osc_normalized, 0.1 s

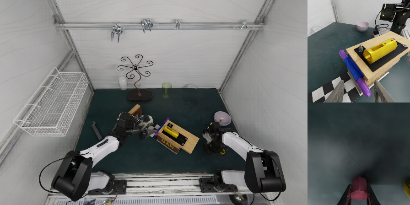R 179 -301 22, -1 1 -100, 14 -99 -1, 22. L 272 53 175, 30 -90 -32, -95 -33 2, 45. Camera -135 66 887, 64 -2 -76, -2 -100 1

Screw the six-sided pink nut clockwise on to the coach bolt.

[-0.002, 0.002, 0.057, 0.001, 0.005, 0.005, 1.00, 0.040, 0.037, 0.010, -0.060, 0.182, 0.004, 0.04]
